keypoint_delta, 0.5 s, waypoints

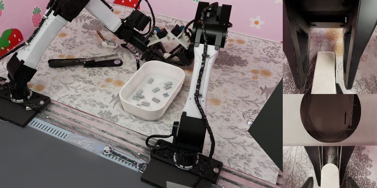R 105 759 1020, -81 49 33, 38 2 92, 45. L 85 782 1028, 82 47 -33, -38 0 -92, 26. Camera 795, -1 69 73, 100 2 0

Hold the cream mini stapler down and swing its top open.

R500501500509498527487496475 L499501501510498523490498475
